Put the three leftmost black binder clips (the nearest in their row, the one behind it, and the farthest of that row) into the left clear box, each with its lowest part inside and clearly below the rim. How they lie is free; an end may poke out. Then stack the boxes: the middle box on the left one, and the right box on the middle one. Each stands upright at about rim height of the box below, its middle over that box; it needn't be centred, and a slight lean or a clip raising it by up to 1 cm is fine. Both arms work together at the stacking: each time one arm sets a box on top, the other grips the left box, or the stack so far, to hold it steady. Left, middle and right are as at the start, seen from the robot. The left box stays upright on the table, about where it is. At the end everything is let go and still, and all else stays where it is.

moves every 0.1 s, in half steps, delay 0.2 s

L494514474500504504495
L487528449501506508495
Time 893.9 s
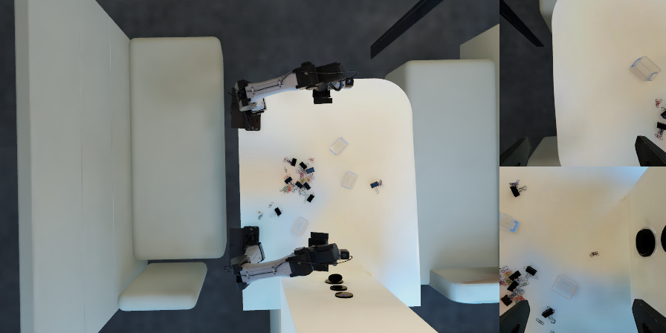C589 R575929176547588498499498400093 L578932327545590498499498400092

L480552410501510514489
L475562388503508516491
L472568378505506518487
L472574380505502520491
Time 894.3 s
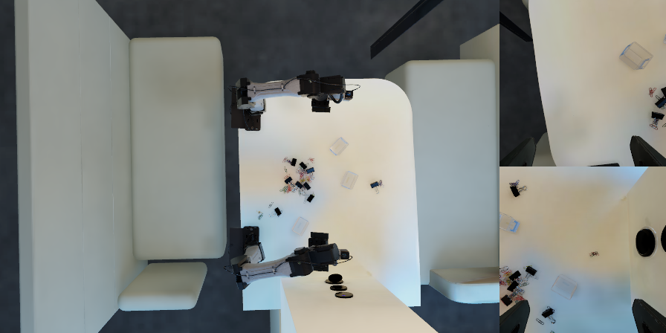C589 R575929176547588498499498400093 L576940315536593493488497401082

L476576382507498520487
L478582380509498523491
L482582375509498523488
L484576373507498520491
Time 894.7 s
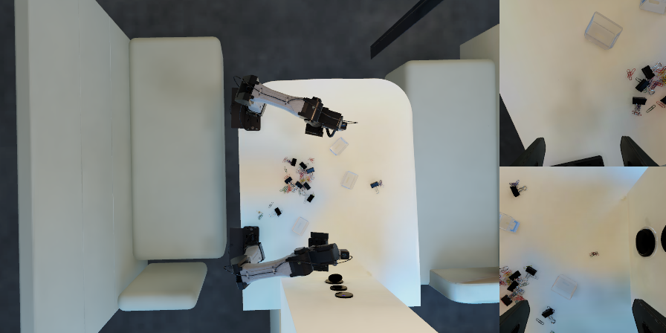C589 R575929176547588498499498400093 L571952292523597492476498403065

L484576377507500518488
L486574381507500518492
L490562411505498512494
L494550435501496508500
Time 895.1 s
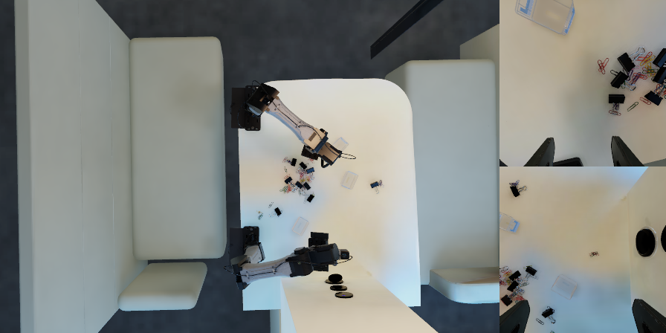C589 R575929176547588498499498400093 L566967270508600498469501405049

L498522466498494504500
L501506480496494502500
L503498486494494500500
L503496488494494498500
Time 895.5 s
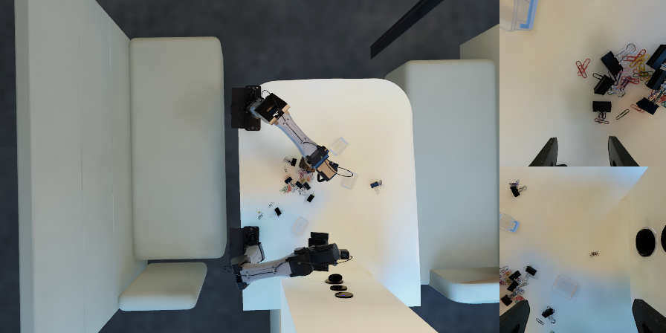C589 R575929176547588498499498400093 L565976261503600502467503406045

L503496488496496498500
L501496490
L501496492
L502496494
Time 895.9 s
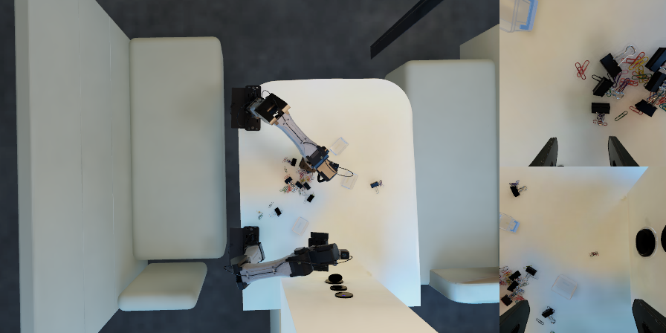C589 R575929176547588498499498400093 L565976261503600502468503405045

L504496494
L504496496
L502496496
hold
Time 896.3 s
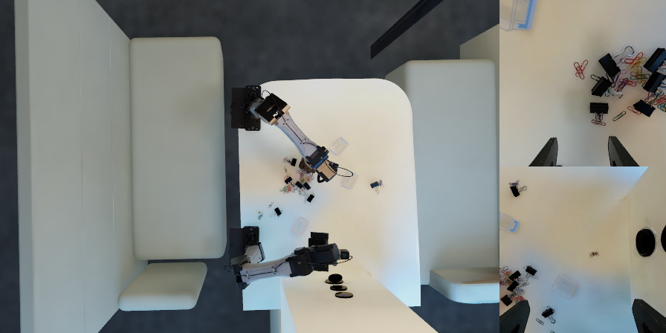C589 R575929176547588498499498400093 L565976261503600502469502405045

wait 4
L493514491501500510500
L485528485503500518500
L469554482508498533500
L455570487511498543500
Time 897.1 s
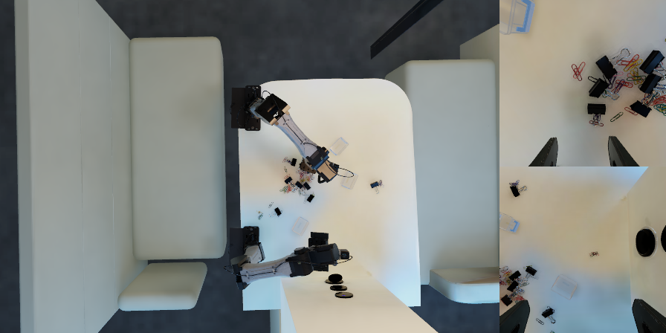C589 R575929176547588498499498400093 L565976259503600500469501405045

L449576487513496545500
L449576487511496543500
L456574495508498531500
L462574505505498520500
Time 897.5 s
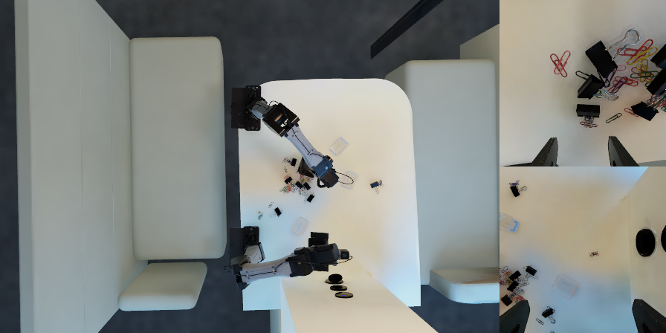C589 R575929176547588498499498400093 L560988256483598507470501405045

L469560514505498512500
L468552522507498513500
L475536520507498511500
L479522519507498509500
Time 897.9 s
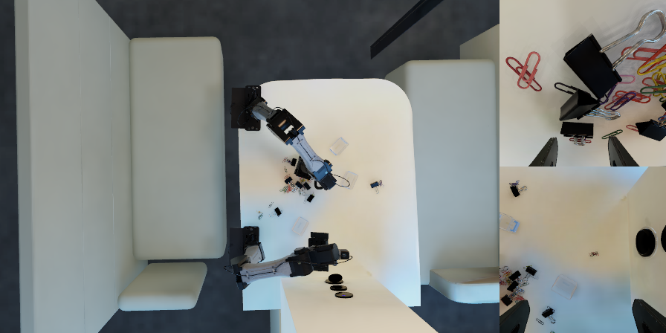C589 R575929176547588498499498400093 L557998255475596507470499405045

L481516517507500509500
L481514517506500506500
L483514517506500506500
L483514517506500506500
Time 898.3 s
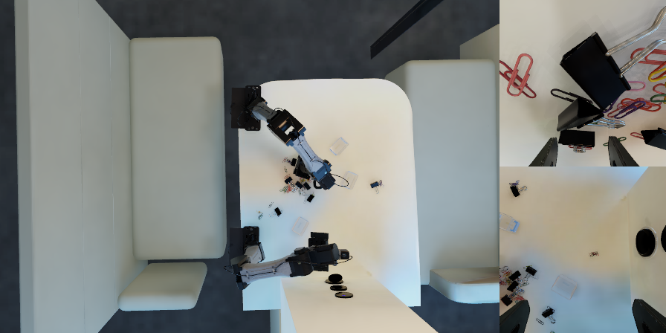C589 R575929176547588498499498400093 L556999255474596508470499404045

L487510513506500506500
L491506507
L496504506
L498502504
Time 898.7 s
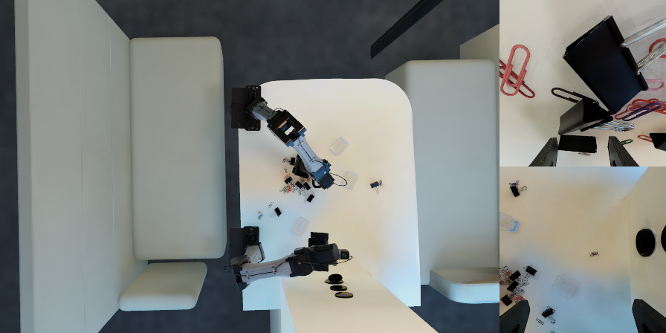C589 R575929176547588498499498400093 L554999256472595509470501404045

hold
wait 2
L492500503
L484500505
L486498505
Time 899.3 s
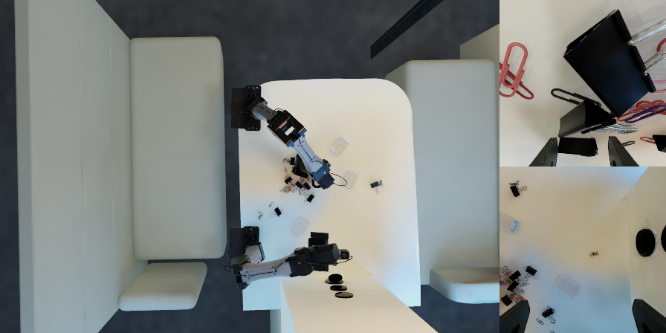C589 R575929176547588498499498400093 L554999257471595510470501404045

L492494497
L494492500
L496492500
L496492500
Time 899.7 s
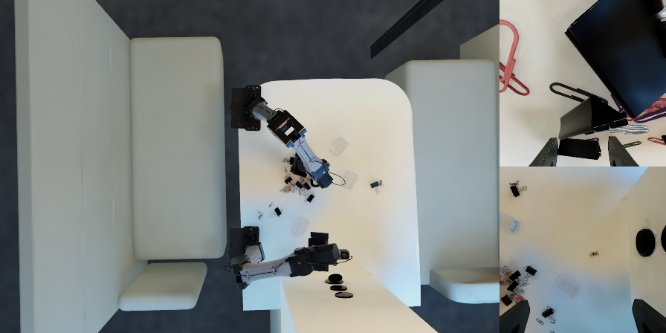C589 R575929176547588498499498400093 L552999258469594511470501404045

L496492500
L500492498
L504492498
L506494498
L506494498
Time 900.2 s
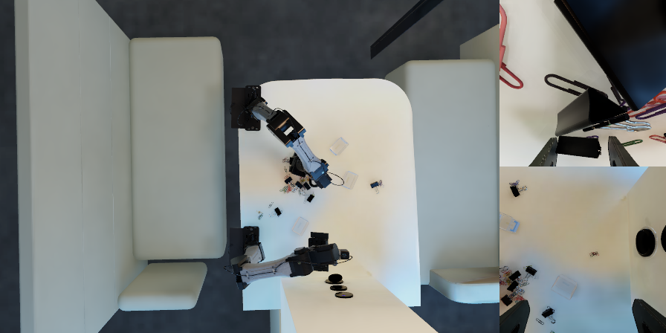C589 R575929176547588498499498400093 L551999258469594511470502405045

L504494498
L504494496
L504494496
L502496498
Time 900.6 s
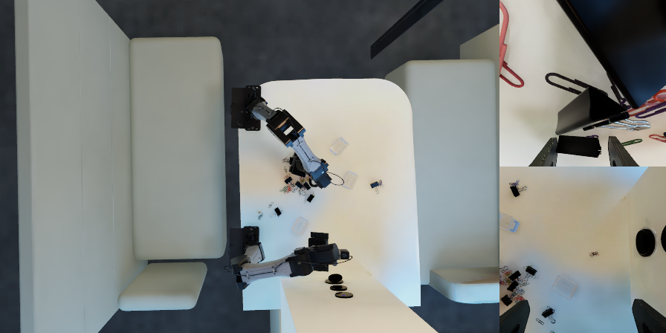C589 R575929176547588498499498400093 L551999258469594511471501404045

L502498498
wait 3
L502500498498500498480
L502498498498500498480
L500498500500500500491
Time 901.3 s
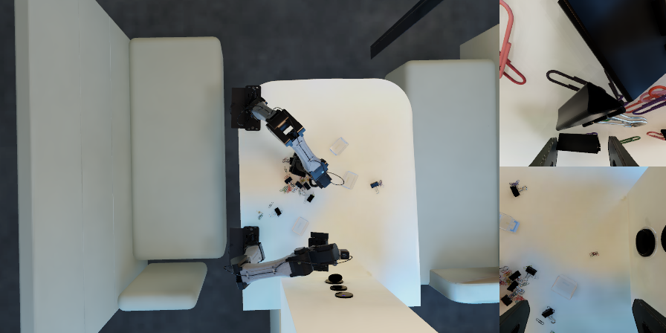C589 R575929176547588498499498400093 L551999257470595510471501404040

L498500502502500500492
L500502502502500500492
hold
L509480491498500498490
L519456481494500496490
L543428485493488487490
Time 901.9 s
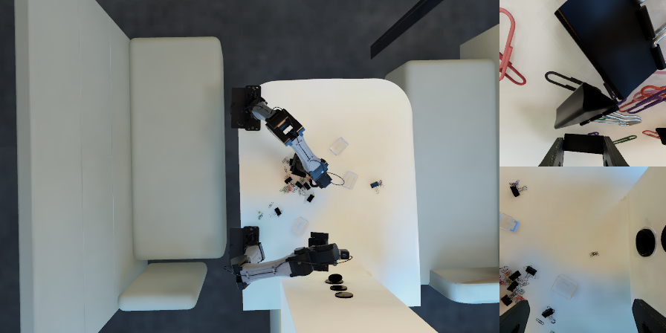C589 R575929176547588498499498400093 L551999257471595509471500404034

L565410490489476479490
L597410515490450467490
L630420539493428455490
L645432554501414452490
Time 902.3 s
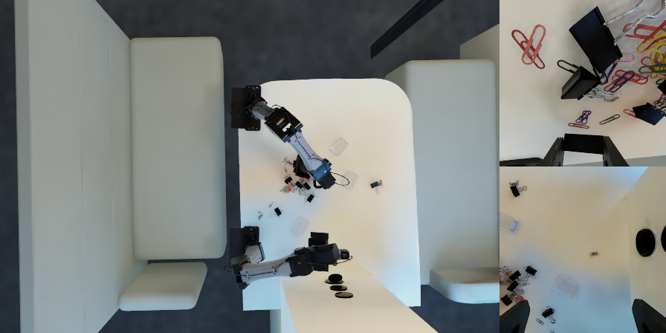C589 R575929176547588498499498400093 L556991255475597505477499403034

L648436558507408450490
L648436558513406451490
L648434564517404449490
L644448564523406453490
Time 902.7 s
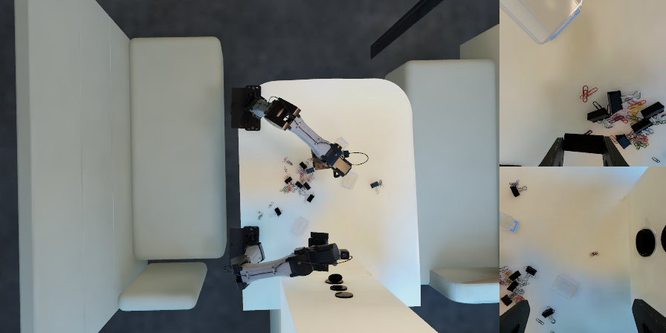C589 R575929176547588498499498400093 L577981263498600498518498402034

L636472569529408460490
L594530560529428480490
L556570556529448492490
L528560538520468499490
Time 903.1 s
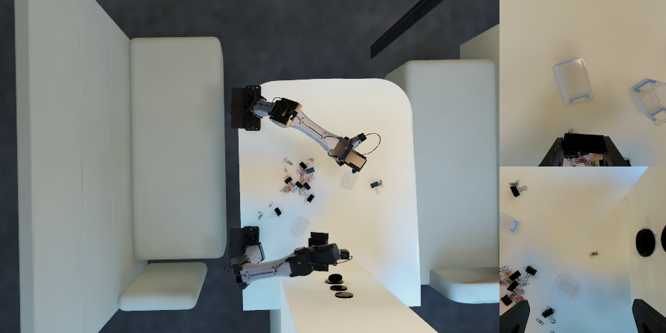C589 R575929176547588498499498400093 L597969269520598507555494417034

L516542527514482501490
L509530523510490503490
L507528518510494503490
L507530518510496505490
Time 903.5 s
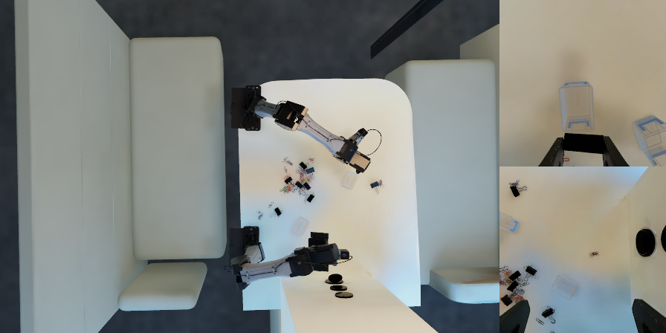C589 R575929176547588498499498400093 L603974274522596519570498429034

L505528516510496505490
L505526514508496505490
L501520508506498504490
L502508504
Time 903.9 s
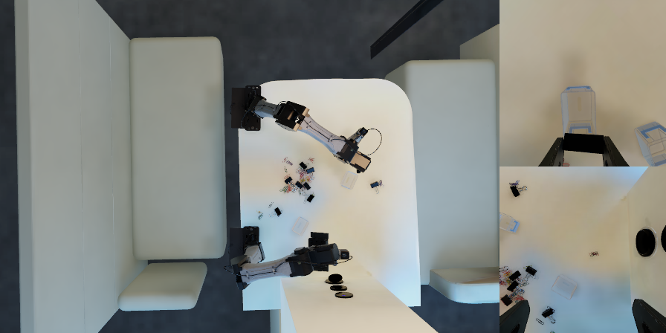C589 R575929176547588498499498400093 L604976276521595522572500430034

hold
hold
hold
hold
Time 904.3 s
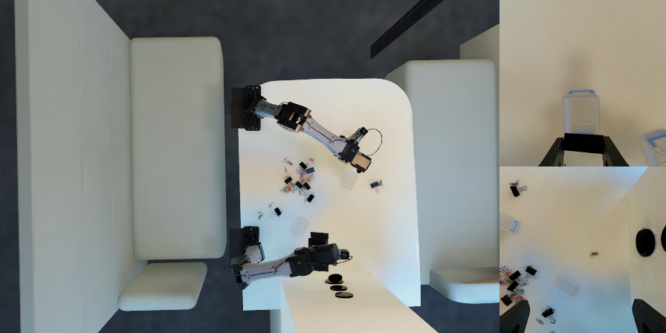C589 R575929176547588498499498400093 L604978276520595524572502431034

L502502506500508494490
L505502512501514488490
L497530514504514494490
L495538512504512498490
L498524504500508496490
L498514502500506498490
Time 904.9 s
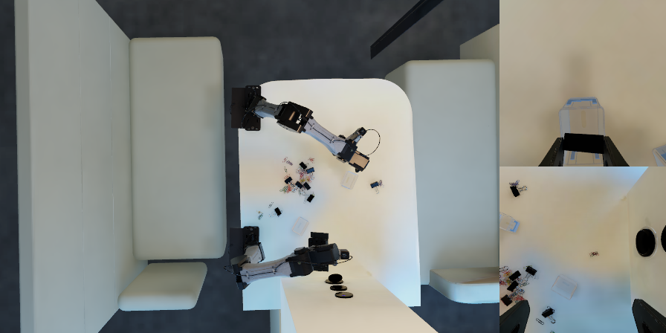C589 R575929176547588498499498400093 L605986278522594525570503429034

hold
L500492500
L500492500
L500492500
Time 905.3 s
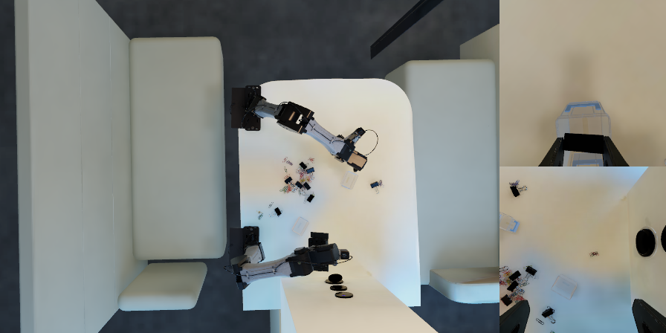C589 R575929176547588498499498400093 L604990278522594525569503428034

L500490500
L500490500
L500488500
L500488500
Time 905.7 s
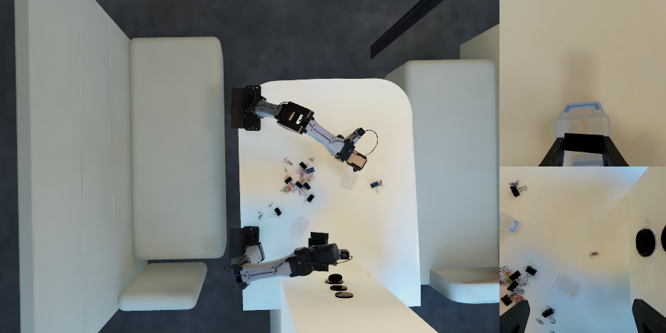C589 R575929176547588498499498400093 L604990278522594525568504427034

L500488500
L502488498
L502492498
L502496498
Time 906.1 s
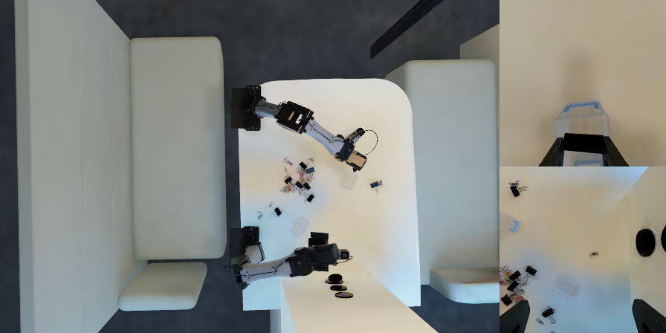C589 R575929176547588498499498400093 L604990278523594525568503426034

hold
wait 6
L502498500500500498514
L502498498500500498509
L502498498500500498505
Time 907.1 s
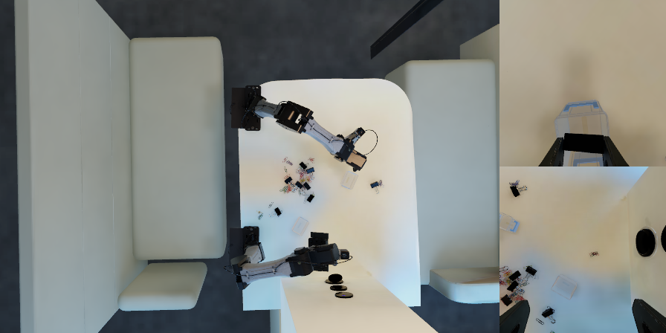C589 R575929176547588498499498400093 L604989278523594525568503426036

hold
hold
hold
hold
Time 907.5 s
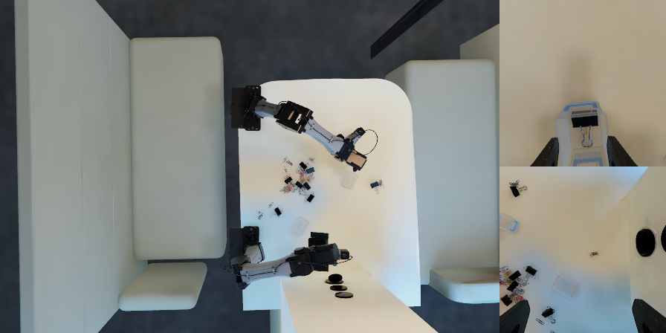C589 R575929176547588498499498400093 L604989278524594525568502427043

L505452490494506494500
L509406483491512487500
L484424467490544495500
L455466455494574506500
L430512443499600518500
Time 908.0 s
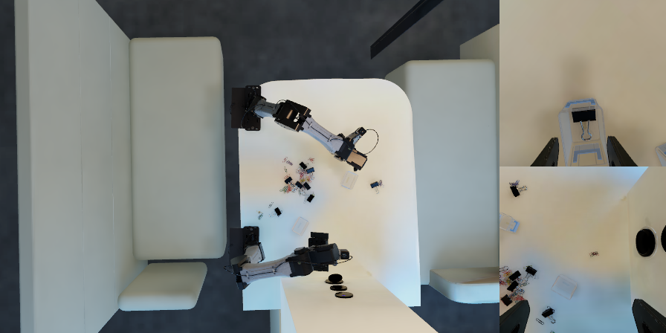C589 R575929176547588498499498400093 L604985278525594524567501426043

L414540438506612526500
L418540434506618526500
L420528433504620524500
L420520431505620522500
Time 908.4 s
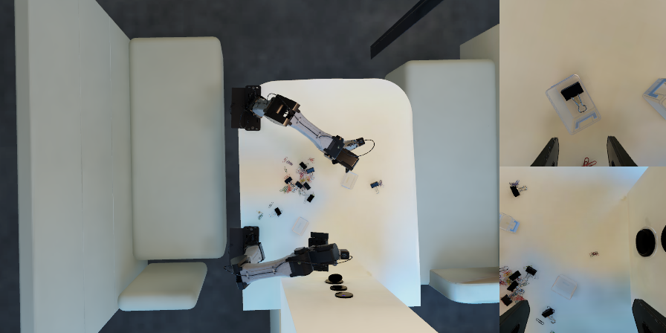C589 R575929176547588498499498400093 L597978270533594508528498404043

L420520431505622522500
L427524425507622520500
L429526421509622521500
L427540427511618521500
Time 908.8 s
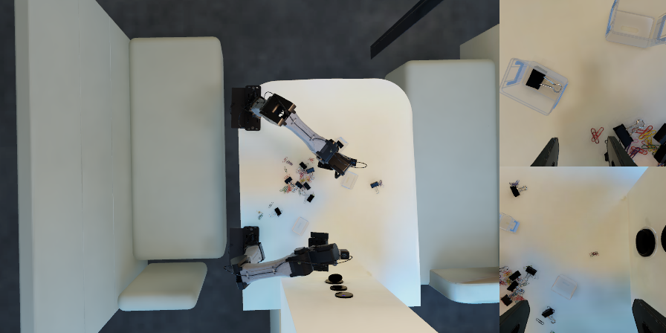C589 R575929176547588498499498400093 L587979260526596494471502404043

L429556429511614519500
L435570452513592521500
L440574470515574521500
L457560485511546519500
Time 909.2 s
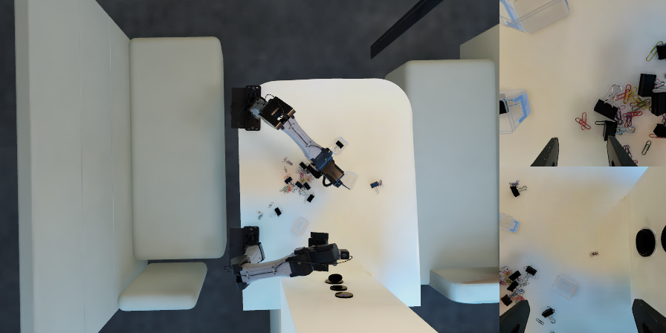C589 R575929176547588498499498400093 L577982251517598489424506435043

L466550496507526518500
L474544498505514518500
L474542500505508518500
L476542500505506516500
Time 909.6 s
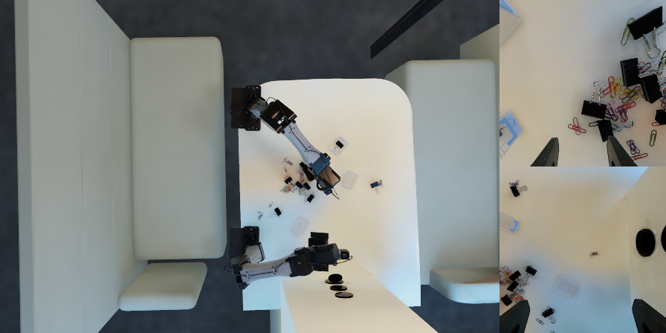C589 R575929176547588498499498400093 L574985248513599490412507454043

L476542500505506516500
L478536501505504514500
L486522499501502510500
L492508497
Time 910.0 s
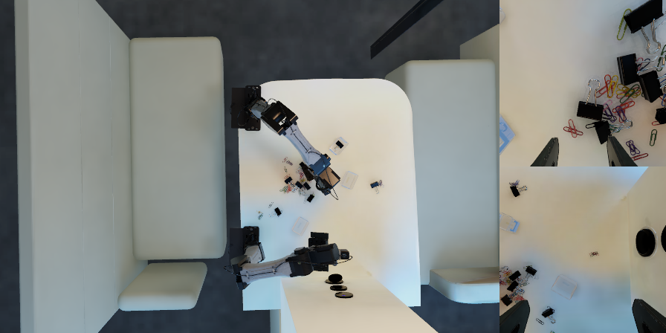C589 R575929176547588498499498400093 L572988248508599491410504456043

L496500500
L498500500
hold
hold
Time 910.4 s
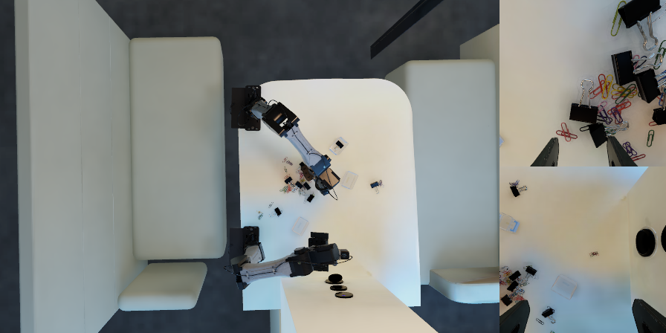C589 R575929176547588498499498400093 L571990248505599491410500457043

hold
L509508493508502501500
L517516483514504503500
L515538489514504503500
L510550499512502499500
L510540505506500496500
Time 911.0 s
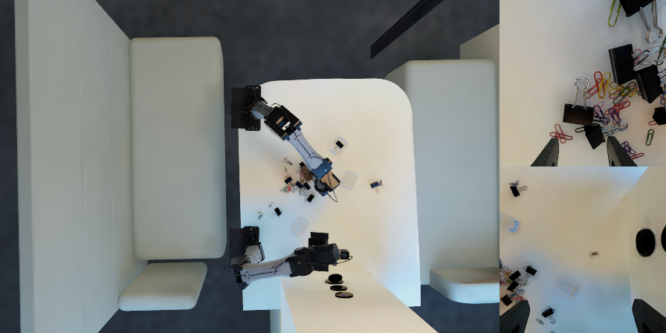C589 R575929176547588498499498400093 L569993248500600496409498458043

L508536507506500496500
L510520505504500494500
L510512505502500494500
L506510506
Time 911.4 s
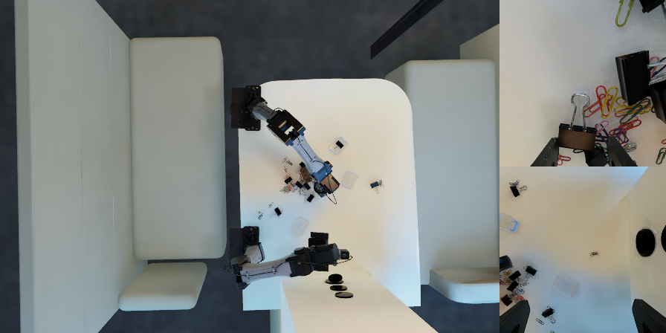C589 R575929176547588498499498400093 L570999247498600499409498459043

L505510508
L506508506
L506508506
L506506504
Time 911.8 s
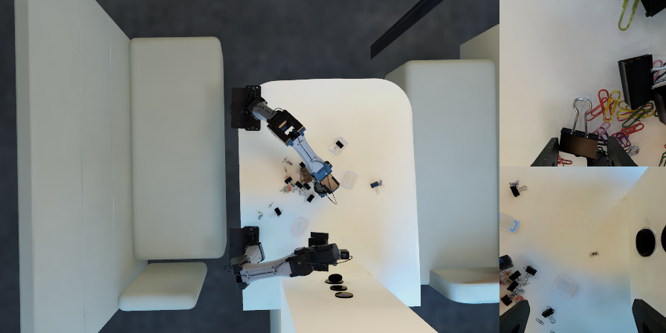C589 R575929176547588498499498400093 L570999247499600499409498459043

L508500501
L506496500
L504496500
hold
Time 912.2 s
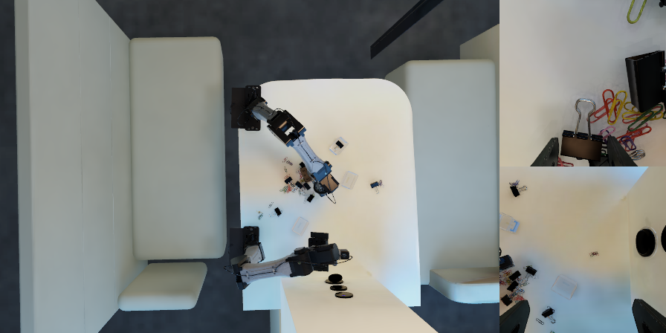C589 R575929176547588498499498400093 L570999248499600500409500459043

hold
hold
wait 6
L500498498500500500482
L500498498500500500482
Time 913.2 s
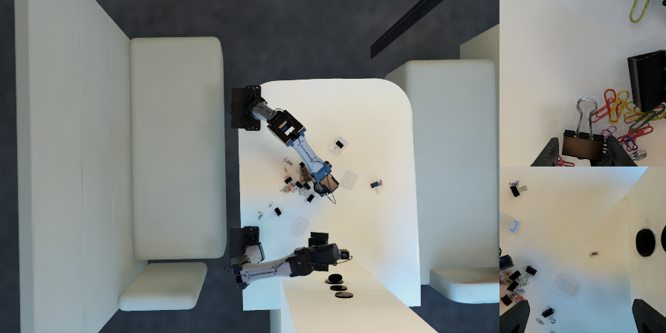C589 R575929176547588498499498400093 L570999248500600501409500459043

L502498498500500500492
L502498498500500500492
L502498498500500500492
hold
L513462485494500496490
L524426474489500489490
L531402486491510489490
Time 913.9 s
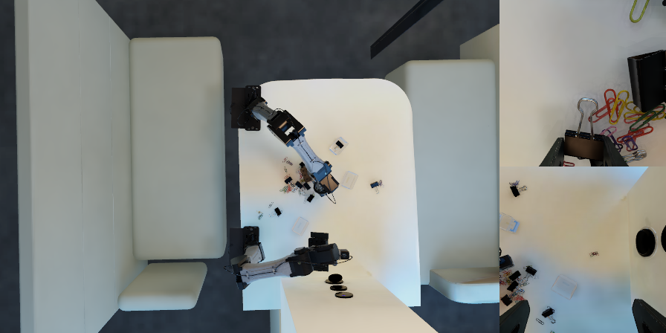C589 R575929176547588498499498400093 L570999248500600501409500459034

L531390510498522494490
L538390555508548495490
L556394588515568493490
L567404611521586489490
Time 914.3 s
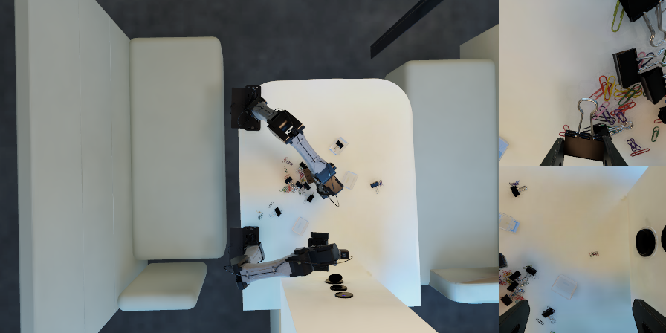C589 R575929176547588498499498400093 L572992247499600502407500463034

L569408615525598488490
L588442596529604488490
L609474577531608488490
L610506569535604490490
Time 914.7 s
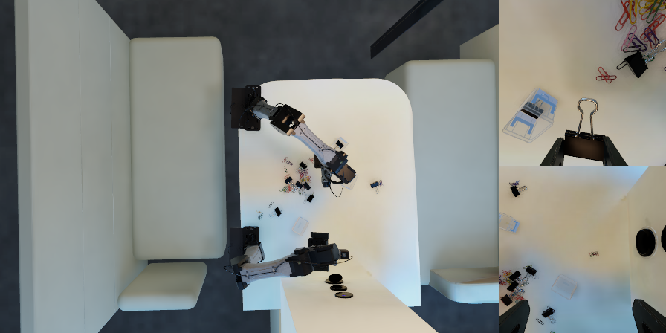C589 R575929176547588498499498400093 L582978265502599514400502502034

L602534569540602497490
L574536559538582501490
L549530549532564504490
L522522534522540505490
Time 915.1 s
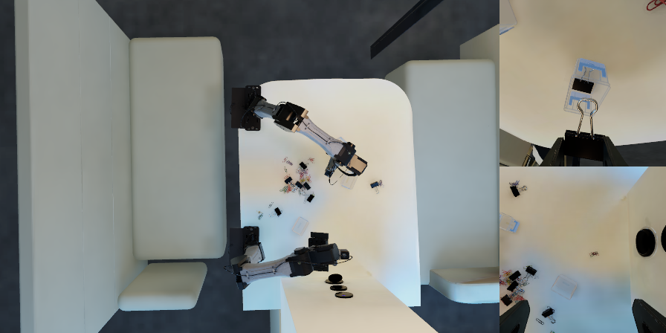C589 R575929176547588498499498400093 L598976273519596521411508544034

L507520522516524507490
L497520518512512507490
L495518514508506507490
L495518514506502504490
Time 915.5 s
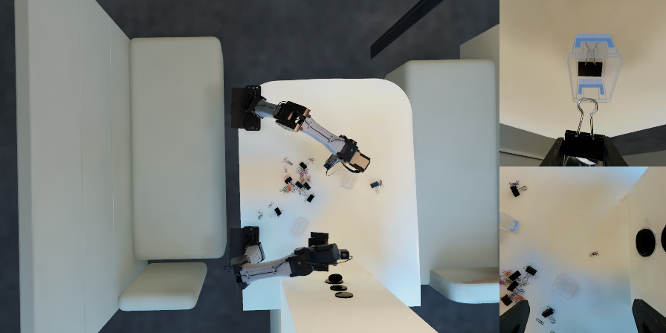C589 R575929176547588498499498400093 L605978278526593525426503567034

L495518512504500504490
L495514510
L498508506
L500506504
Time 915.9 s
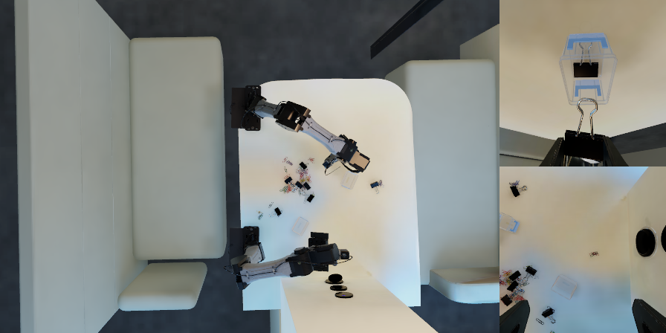C589 R575929176547588498499498400093 L604979279525593527427500569034

L500504502
hold
hold
hold
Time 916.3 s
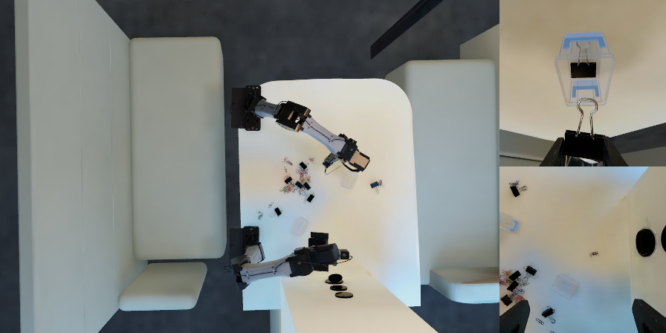C589 R575929176547588498499498400093 L604980280525593527427500568034

hold
L503496492498476498490
L503492486494454494490
L501518488496454494490
L494540494496466494490
L492540495498480496490
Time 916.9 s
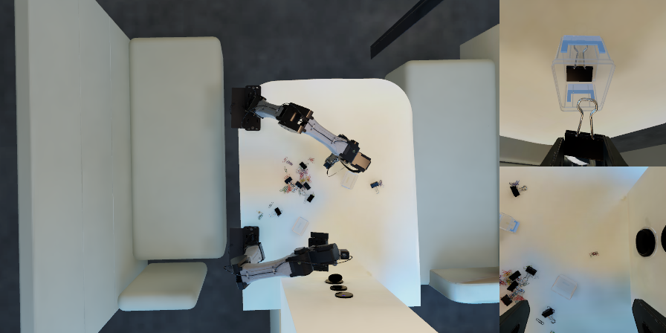C589 R575929176547588498499498400093 L604982280520593531420497560033

L490536497500490500490
L494518494500494498490
L496504494
L497498492
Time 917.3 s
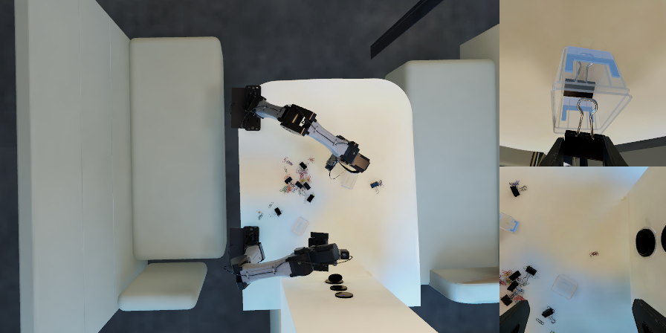C589 R575929176547588498499498400093 L603989281517593532414498551033

L497498492
L497496492
L497496492
L499496492
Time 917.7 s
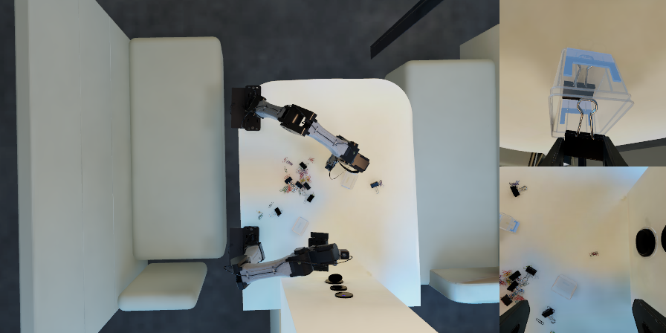C589 R575929176547588498499498400093 L603989281517593533414498551033

L498496494
L500496498
hold
hold
